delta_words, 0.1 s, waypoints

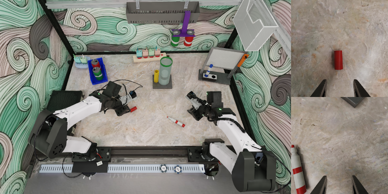R 245 802 390, -35 79 50, 76 -7 65, 38. L -121 803 400, 43 87 25, 49 0 -87, 41. Camera 876, -2 86 51, 100 2 0

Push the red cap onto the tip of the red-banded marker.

R left 22 down 3 near 42 tipnear 6 ccw 8 tipright 2 open 1 L right 0 tipaway 0 open 1
